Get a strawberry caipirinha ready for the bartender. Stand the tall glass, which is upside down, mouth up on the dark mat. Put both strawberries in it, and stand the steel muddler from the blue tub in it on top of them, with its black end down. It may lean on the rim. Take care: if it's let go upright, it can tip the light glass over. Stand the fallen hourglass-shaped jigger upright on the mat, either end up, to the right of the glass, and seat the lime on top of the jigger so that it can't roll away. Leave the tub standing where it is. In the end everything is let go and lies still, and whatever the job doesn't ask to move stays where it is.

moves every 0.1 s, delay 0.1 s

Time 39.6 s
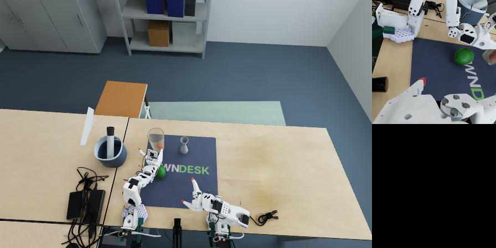C557 R502720297422556528486529405091 L473720356535498594594502465099

L475504491490492507500
L470504496488489509500
L470502501487489509500
L471500504487489508495
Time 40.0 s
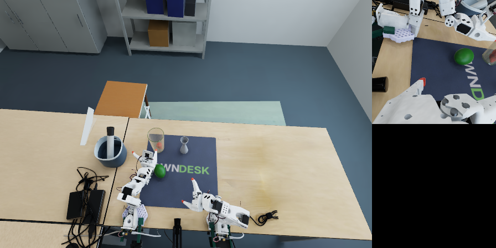C557 R502720297422556528486529405091 L461720355520515597597508479099

L471498506487489508495
L470497508486489508483
L470497509486489507486
L469496510485489506477
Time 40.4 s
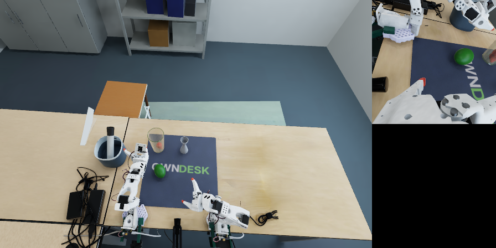C557 R502720297422556528486529405091 L450718358504531595599515491084

L468497511483490506485
L466497507484490505478
L465498503484489503485
L476500501488493502490
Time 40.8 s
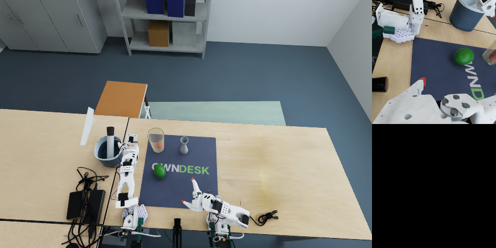C557 R502720297422556528486529405091 L436713361487548586598521503059

L477501497489493501494
L472501493487491501495
L474501494489492500500
L480508495489494500500
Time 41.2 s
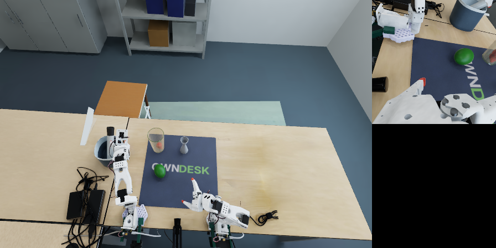C557 R502720297422556528486529405091 L425710359476557578596524512053

L483514494489496499500
L486515494490496499500
L489513495491497499500
L492512496492498499500
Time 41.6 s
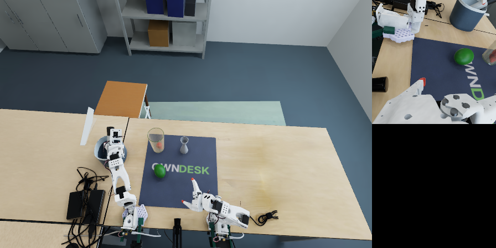C557 R502720297422556528486529405091 L419713358472565571595526515053

L494511497494498499500
L496512497494499498500
L497514497494499498500
L497515497494499498500
